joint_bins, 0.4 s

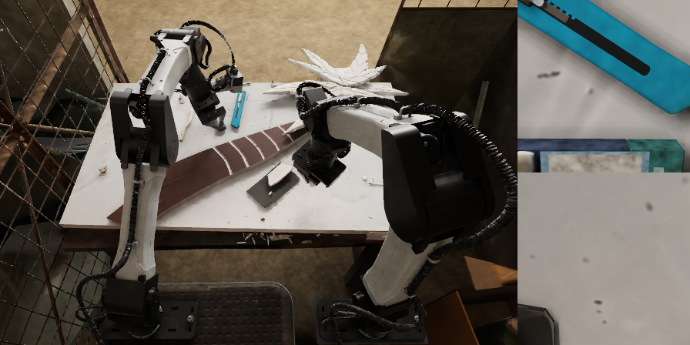R joints 17 98 63 -50 -1 60, 296 -128 41, 6 4 -100, -69 -72 -7, 9. L joints -6 149 142 -77 13 57, 515 125 34, 8 -23 -97, -90 -43 3, 91. Camera -117 -8 705, 55 1 -84, 0 -100 -1

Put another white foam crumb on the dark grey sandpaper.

162 142 146 128 128 162 10 135 72 36 174 124 98 212
